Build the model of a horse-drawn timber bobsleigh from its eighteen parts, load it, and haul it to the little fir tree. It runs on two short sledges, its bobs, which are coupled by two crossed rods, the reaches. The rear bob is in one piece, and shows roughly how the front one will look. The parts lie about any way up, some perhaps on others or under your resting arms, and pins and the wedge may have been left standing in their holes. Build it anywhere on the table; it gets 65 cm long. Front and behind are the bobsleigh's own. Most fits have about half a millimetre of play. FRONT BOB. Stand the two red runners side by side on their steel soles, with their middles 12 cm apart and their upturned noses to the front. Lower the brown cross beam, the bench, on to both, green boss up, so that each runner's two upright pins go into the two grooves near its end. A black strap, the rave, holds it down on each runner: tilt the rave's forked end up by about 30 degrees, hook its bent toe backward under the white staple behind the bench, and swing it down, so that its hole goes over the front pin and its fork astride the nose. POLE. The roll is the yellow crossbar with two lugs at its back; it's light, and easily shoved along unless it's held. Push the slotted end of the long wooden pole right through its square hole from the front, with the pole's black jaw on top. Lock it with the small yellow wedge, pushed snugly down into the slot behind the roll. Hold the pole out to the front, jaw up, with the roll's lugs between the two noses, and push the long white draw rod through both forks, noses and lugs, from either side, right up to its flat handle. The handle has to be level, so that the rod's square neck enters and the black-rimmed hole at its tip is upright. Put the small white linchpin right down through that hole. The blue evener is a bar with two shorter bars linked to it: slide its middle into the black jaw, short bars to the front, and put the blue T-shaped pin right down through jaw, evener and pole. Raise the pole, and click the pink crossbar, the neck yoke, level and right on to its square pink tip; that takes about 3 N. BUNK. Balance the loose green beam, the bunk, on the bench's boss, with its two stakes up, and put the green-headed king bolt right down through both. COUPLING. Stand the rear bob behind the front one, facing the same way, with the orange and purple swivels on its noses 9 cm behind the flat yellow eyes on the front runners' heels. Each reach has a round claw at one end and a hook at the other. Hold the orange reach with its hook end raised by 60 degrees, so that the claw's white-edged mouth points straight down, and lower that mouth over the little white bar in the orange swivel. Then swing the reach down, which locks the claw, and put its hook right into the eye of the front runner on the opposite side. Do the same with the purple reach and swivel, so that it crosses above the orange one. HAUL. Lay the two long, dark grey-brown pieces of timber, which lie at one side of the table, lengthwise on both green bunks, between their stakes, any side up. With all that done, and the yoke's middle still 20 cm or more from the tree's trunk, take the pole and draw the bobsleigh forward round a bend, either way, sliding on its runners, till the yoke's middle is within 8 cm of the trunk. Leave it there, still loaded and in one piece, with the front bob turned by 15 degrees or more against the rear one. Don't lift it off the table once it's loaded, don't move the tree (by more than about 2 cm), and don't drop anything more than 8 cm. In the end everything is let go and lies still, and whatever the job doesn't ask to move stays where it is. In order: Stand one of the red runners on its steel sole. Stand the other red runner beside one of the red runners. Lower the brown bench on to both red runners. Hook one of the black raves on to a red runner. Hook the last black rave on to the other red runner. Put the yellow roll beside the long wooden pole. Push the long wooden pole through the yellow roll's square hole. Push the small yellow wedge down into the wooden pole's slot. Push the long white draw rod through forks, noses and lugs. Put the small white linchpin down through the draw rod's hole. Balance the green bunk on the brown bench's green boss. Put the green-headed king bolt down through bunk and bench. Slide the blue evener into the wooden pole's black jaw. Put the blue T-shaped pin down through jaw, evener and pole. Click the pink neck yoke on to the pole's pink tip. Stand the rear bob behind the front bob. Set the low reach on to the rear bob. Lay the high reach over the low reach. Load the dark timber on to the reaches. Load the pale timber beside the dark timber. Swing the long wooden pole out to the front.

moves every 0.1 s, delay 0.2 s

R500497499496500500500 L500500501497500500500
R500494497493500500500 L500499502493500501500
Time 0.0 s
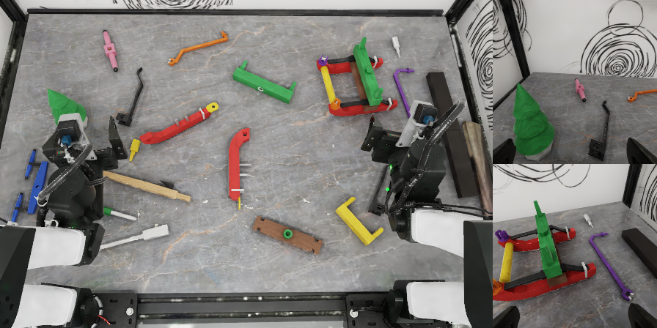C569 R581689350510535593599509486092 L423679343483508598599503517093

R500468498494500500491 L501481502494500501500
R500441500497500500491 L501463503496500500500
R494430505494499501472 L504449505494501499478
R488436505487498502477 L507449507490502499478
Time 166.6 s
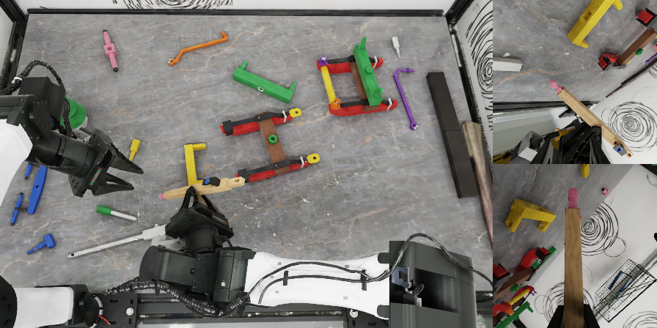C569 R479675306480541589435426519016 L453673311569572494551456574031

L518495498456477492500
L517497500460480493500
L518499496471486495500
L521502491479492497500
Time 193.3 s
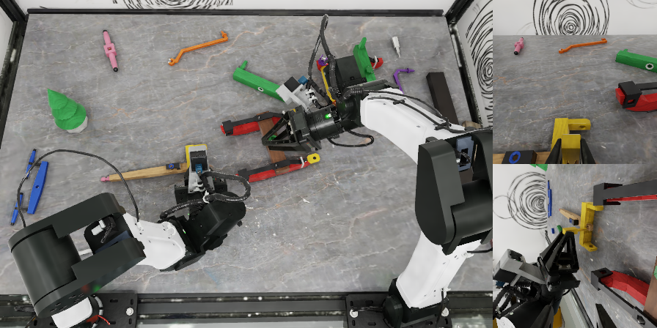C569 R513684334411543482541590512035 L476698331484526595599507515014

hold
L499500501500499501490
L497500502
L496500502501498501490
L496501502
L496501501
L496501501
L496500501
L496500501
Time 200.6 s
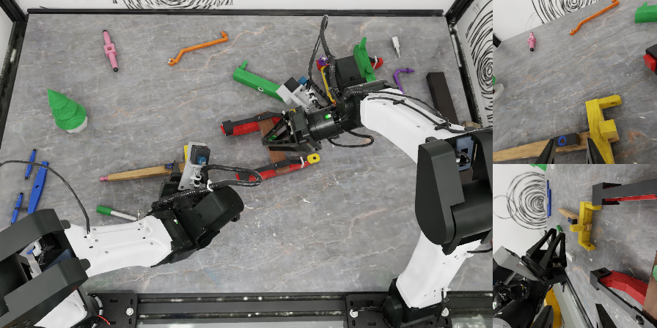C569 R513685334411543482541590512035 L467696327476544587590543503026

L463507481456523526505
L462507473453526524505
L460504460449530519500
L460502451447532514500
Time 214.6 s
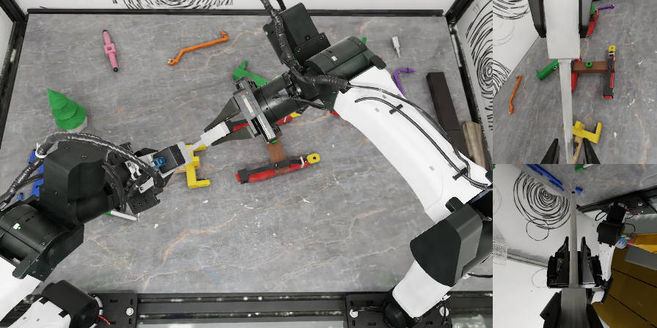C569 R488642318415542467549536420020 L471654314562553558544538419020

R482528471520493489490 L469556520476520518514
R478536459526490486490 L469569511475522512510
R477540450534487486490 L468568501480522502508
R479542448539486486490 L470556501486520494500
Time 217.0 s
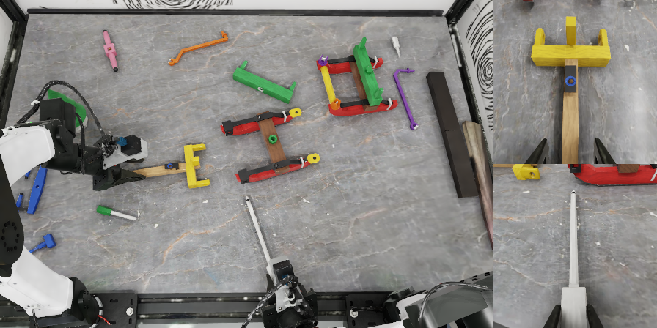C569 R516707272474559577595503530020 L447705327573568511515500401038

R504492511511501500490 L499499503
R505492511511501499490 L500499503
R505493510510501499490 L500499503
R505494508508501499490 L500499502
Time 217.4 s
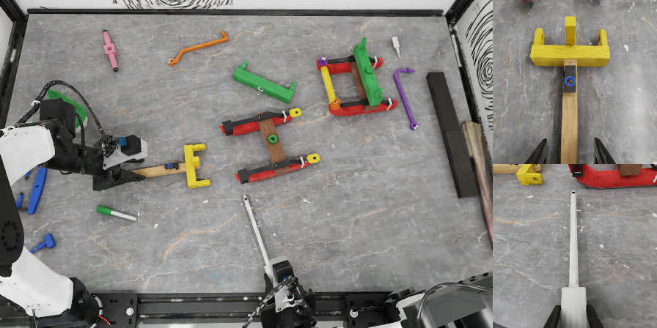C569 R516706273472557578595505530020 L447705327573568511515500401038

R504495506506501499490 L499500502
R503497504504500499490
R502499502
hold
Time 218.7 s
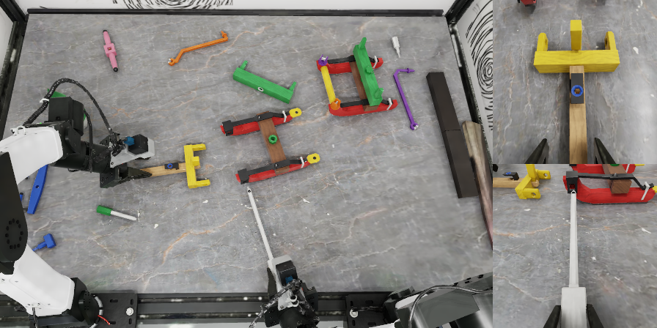C569 R517704275473550582595502530020 L451707329573567512513503401038

L508510500
L504506499
L501504498498497500493
L500504497498498500493
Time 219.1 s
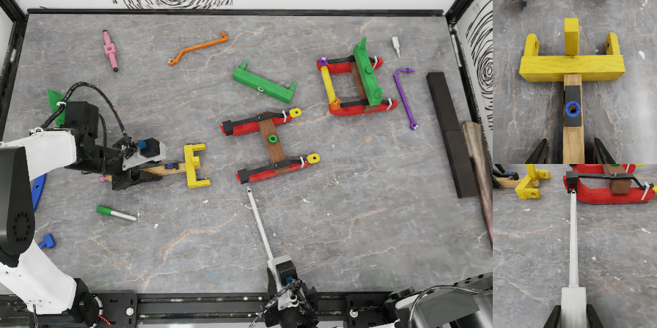C569 R517704275473550582595502530020 L455711329573567511513502401038

L500504496
L500504496
L500504496
L500502498
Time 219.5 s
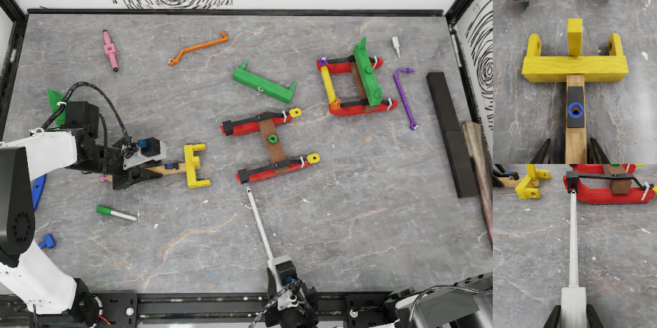C569 R517704275473550582595502530020 L455711330573567512514502401031

L500501499499499500494
L500501500500500500494
hold
hold
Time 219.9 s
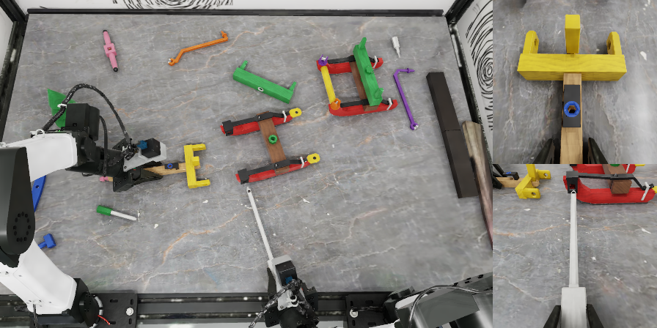C569 R517704275473550582595502530020 L455712329573567512515500401027

hold
hold
L500500500500500500483
L500500500500500500483
L500500500500500501492
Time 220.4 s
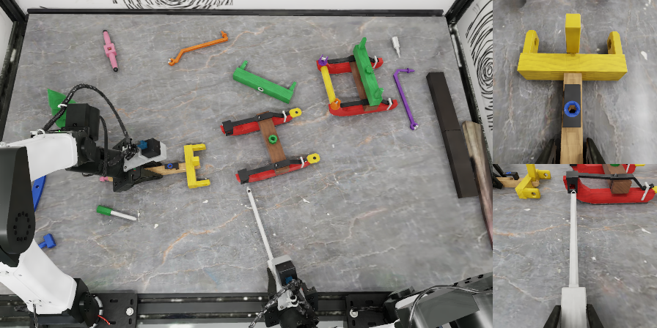C569 R517704275473550582595502530020 L455712329573567512515500401021

L500500500500500501494
L500500500500500501494
L500500500500500501494
hold
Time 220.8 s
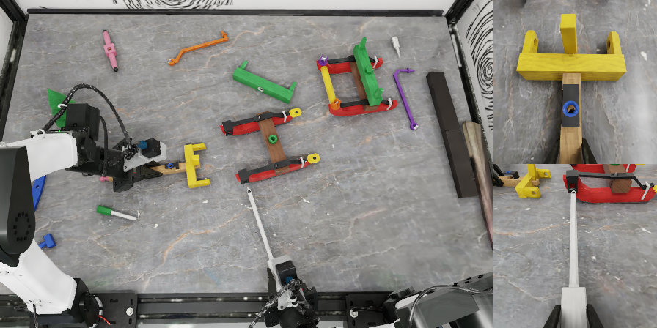C569 R517705275473550582595501530020 L455712329573567512515500401016

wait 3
L499489504500498500490
L500478508501496500490
L512472509503493498490
L524468511506490496490
L531474507506489493490
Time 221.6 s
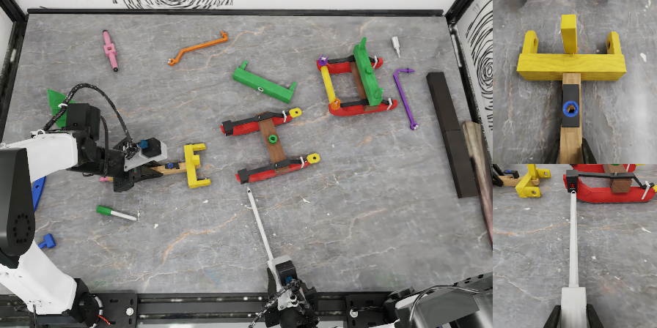C569 R517705275473550582595501530020 L455711329572568512517499401016

L531483504505488491490
L524489507505489491490
L520489511507491491490
L512494515507493493490
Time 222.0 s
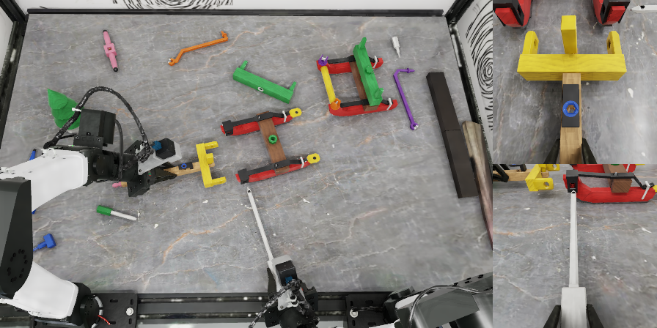C569 R517705275473550582595501530020 L464707326574566517524498403016

L507500515507495495490
L504499515507497496490
L503498512506498497490
L502494511506499497490
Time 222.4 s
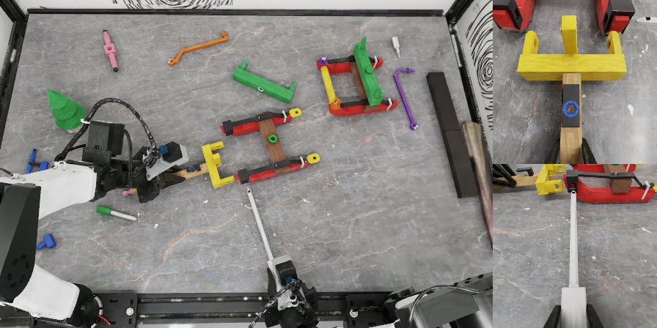C569 R517705275473550582595501530020 L468709325575563522530497405016

L502492511506500497490
L502493510505500498490
L502493509505500498490
L502494508504500498490
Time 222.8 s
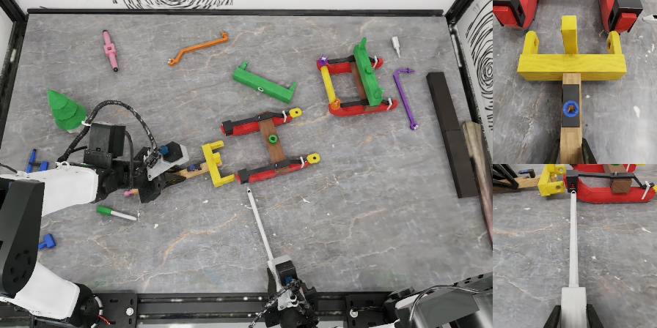C569 R517705275473550582595502530020 L468710326575562523531498405016

L501495506503501498490
L501496504
L501497502
L502496502
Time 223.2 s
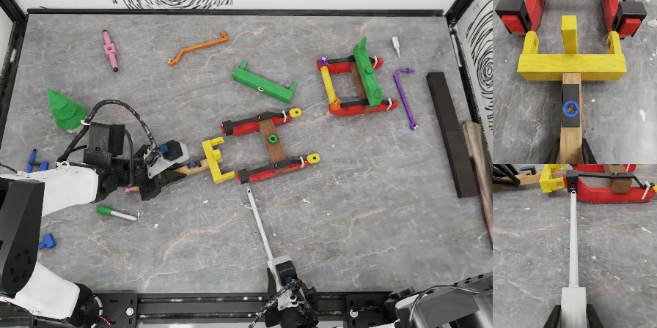C569 R517705275473550582595502530020 L468709327575561525532501405016

L502496502
L501497502
hold
hold
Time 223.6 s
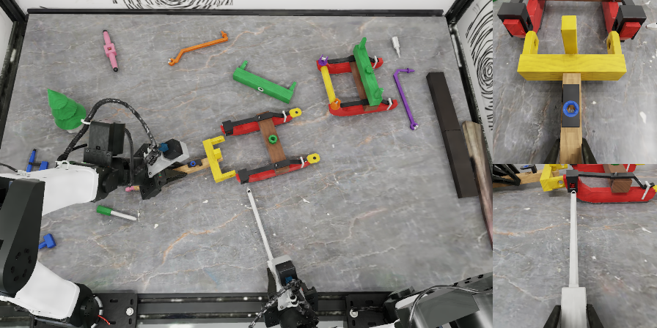C569 R517705275473550582595502530020 L469708328576560525531501405016

hold
hold
hold
hold
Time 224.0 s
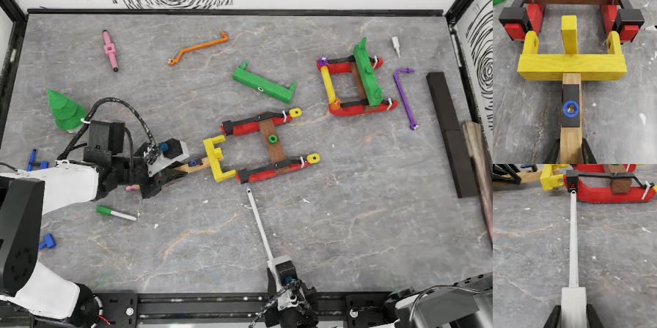C569 R517705275473550582595502530020 L469708328577559525530501405016

hold
L502500500500499500506
L503499502
L505499502501499499500
L505499503
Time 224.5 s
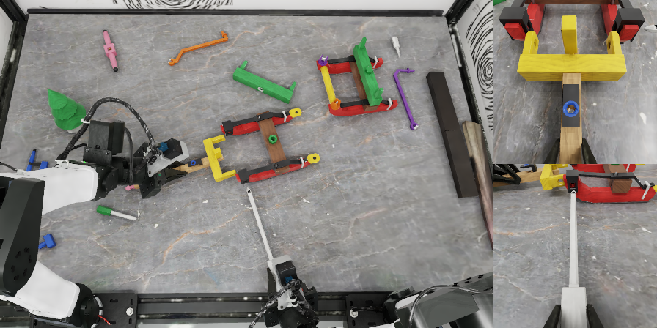C569 R517705275473550582595502530020 L469708328577559525530501405016

L507500503501498499500
L508500502
L510500503
L510500503
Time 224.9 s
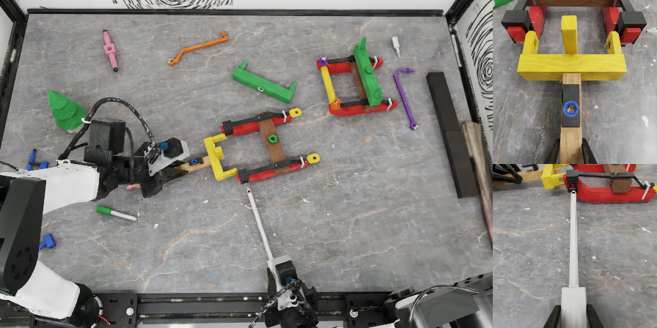C569 R517705275473550582595502530020 L470708329577558526531502405016

L511500504
L511499505
L508499506
L504500506
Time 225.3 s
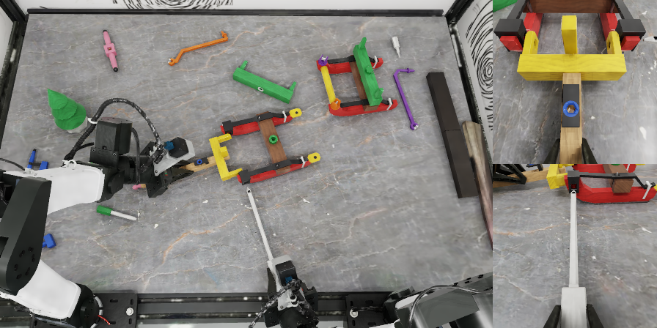C569 R517705275473550582595502530020 L473707329578558525530501405016

L502501505
L501501505
L501500505
L501500505
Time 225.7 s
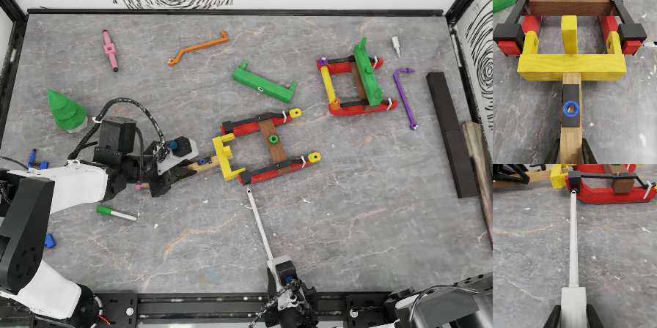C569 R517705275473550582595502530020 L474707329578557525530500405016

L500500504
L500500503
L499500502
hold
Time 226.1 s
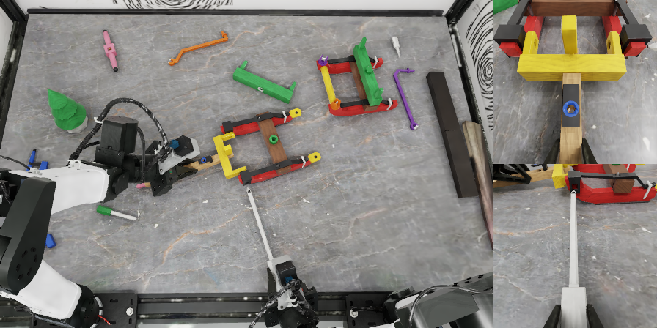C569 R517705275473550582595502530020 L474707330577558526531501405016

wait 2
R500499502
R499499504500499499490
R501498507
R503497508
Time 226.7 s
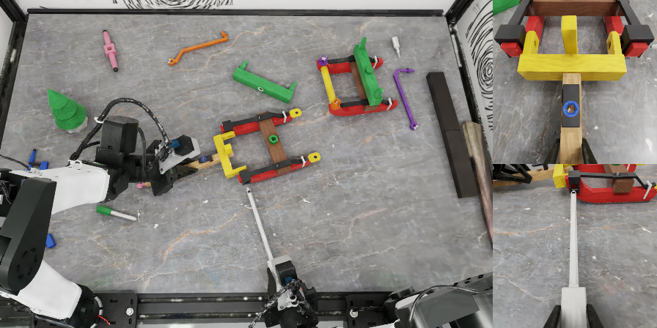C569 R517705275473550582595502530020 L474707330577558527532502405016

R503497507
R501497504
R500498503
R501498503
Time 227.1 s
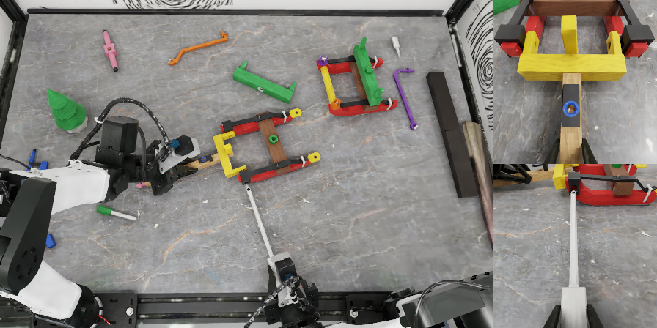C569 R517704276473550582595500531020 L474707330577558527532502405016

R502498503
R501498502
hold
hold
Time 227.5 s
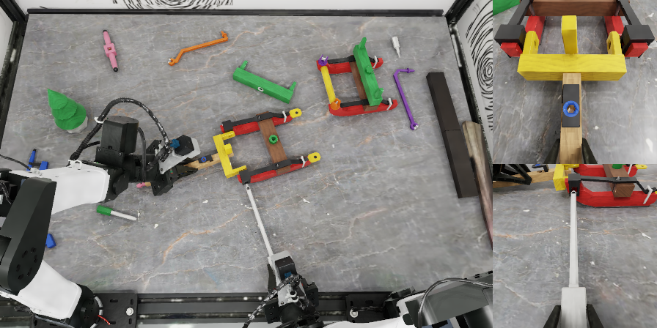C569 R517704277473550582595500531020 L474707330577558527532502405016

hold
hold
R499500501500500500509
R497500502
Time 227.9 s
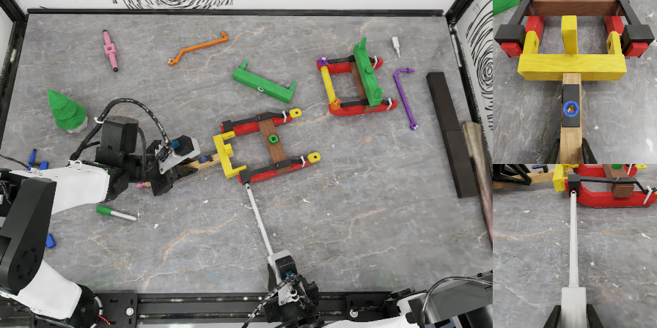C569 R517704277473551582595500531020 L474707330577558527532502405016

R497500503
R497500504
R497500504
R497500504
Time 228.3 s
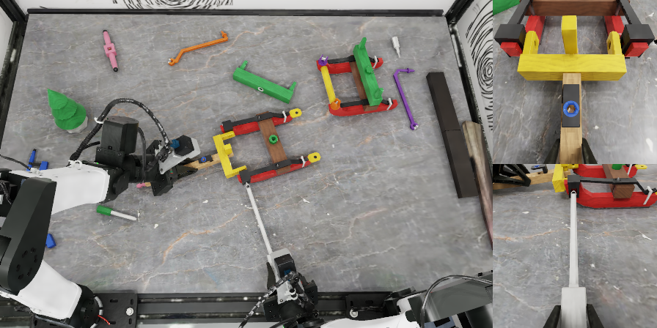C569 R517704278473551582595500531020 L474708330577558527532502405016

R495500503
R495500503
R495500503
R495500504
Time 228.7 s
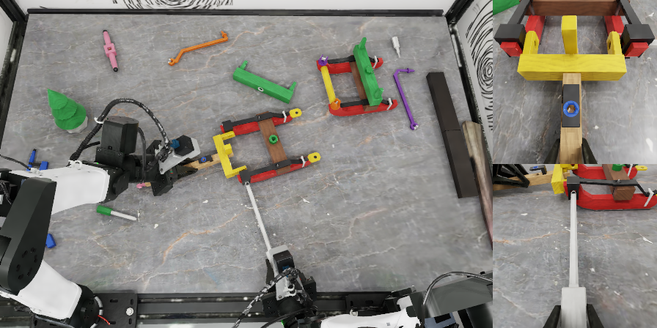C569 R516704280473551582595500531020 L474708330577558527532502405016

R495500506
R494499507
R495499504
R495499504
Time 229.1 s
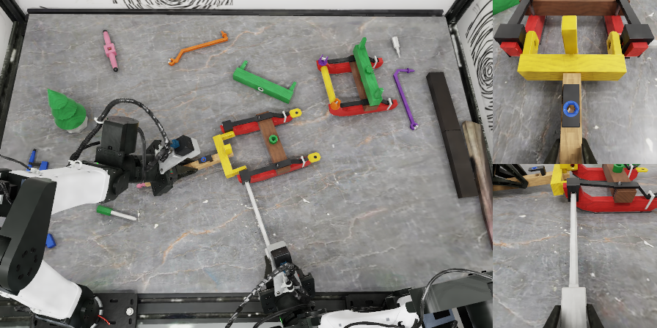C569 R516704282474551582595499531020 L474708330577558527532502405016

R495500505
R495500505
R495500505
R495500506
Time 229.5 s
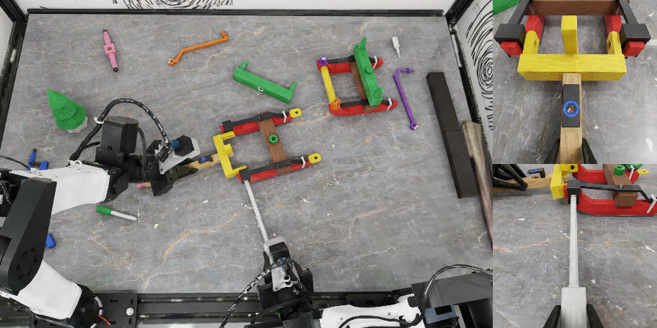C569 R515704283474551582595499531020 L474708330577558527532502405016

R495499504
R494499505
R494499506
R495500505
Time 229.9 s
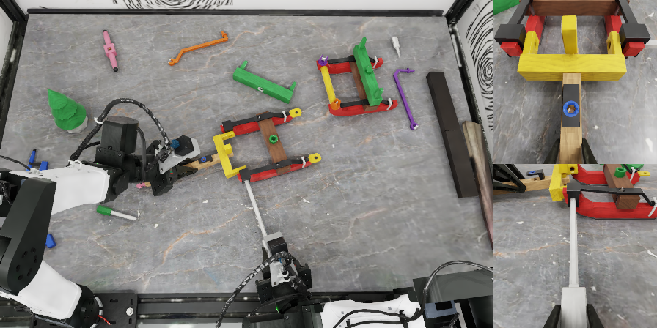C569 R514704285474551582595498531020 L474707330577558527532502405016

R494500505
R494500506
R494500505
R494500506
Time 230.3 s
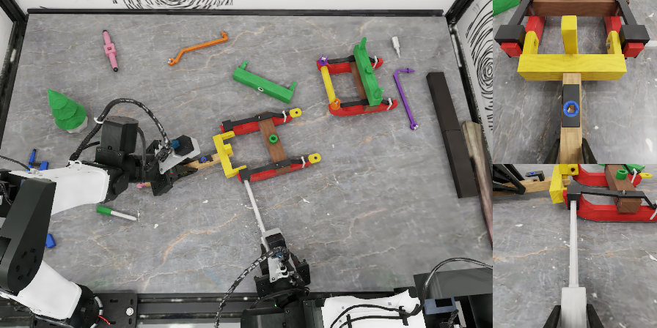C569 R514704287474551582595498531020 L474707330577558527532502405016

R494500507
R494500506
R494500506
R494500507
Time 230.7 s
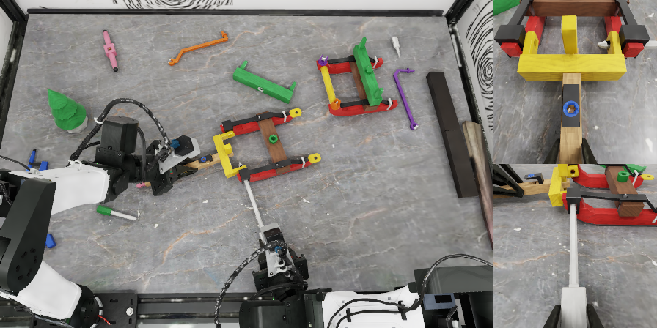C569 R513704290474551582595498531020 L474707330577558527532502405016

R494500507
R494500507
R494500507500499502500
R493500507
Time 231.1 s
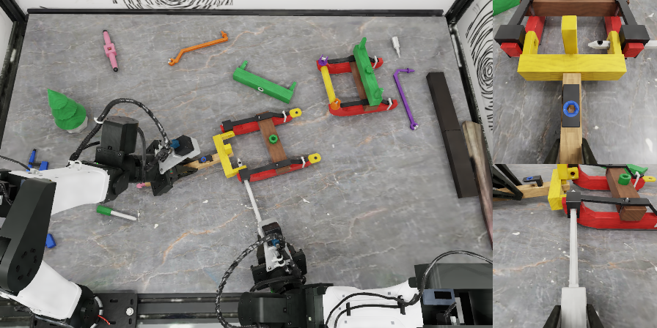C569 R512704292474551582595498531020 L474707330577558527532502405016

R493500508
R492500508
R492501508
R492501508
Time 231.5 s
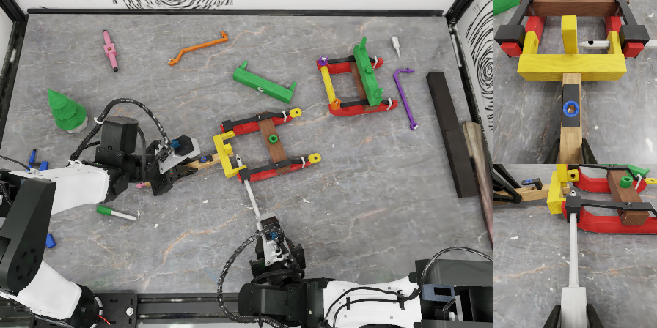C569 R512704294474551582595499531020 L474707330577558527532502405016

R492501509
R492501509
R492500509
R492500509
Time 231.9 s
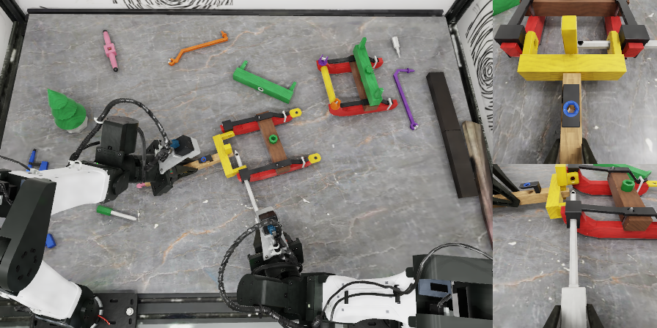C569 R511704297474551582595498531020 L474707330577558527532502405016

R492500509
R491500510
R491500510
R491500510
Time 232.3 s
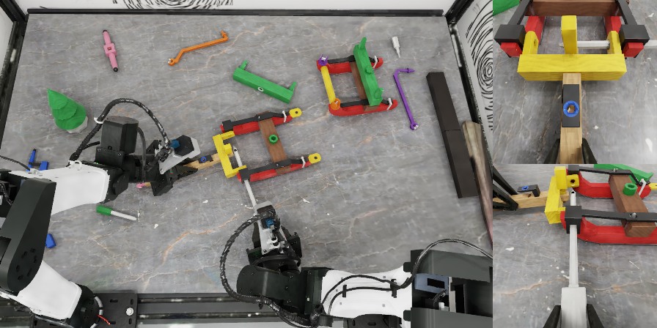C569 R510704299474552582595498532020 L474707330577558527532502405016

R491500510
R491499511
R490499511
R490499512
